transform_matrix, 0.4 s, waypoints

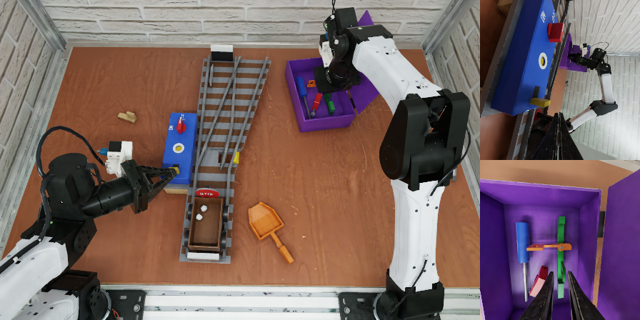R 539 -233 54, 32 -6 -94, 17 -98 12, 21. L 250 153 128, 52 -80 -30, 18 -25 95, 0. Camera -6 6 716, 44 0 -90, 1 -100 0
right matrix: 0.931 0.168 0.324 0.539 0.198 -0.978 -0.062 -0.233 0.307 0.121 -0.944 0.054; gripper: 0.021
left matrix: 0.837 0.180 0.516 0.250 0.546 -0.247 -0.800 0.153 -0.016 0.952 -0.305 0.128; gripper: 0.000

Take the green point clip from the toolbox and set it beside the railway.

right matrix: 0.921 0.152 0.359 0.539 0.186 -0.981 -0.063 -0.238 0.342 0.125 -0.931 0.035; gripper: 0.020
left matrix: 0.838 0.180 0.516 0.250 0.546 -0.248 -0.800 0.153 -0.016 0.952 -0.306 0.128
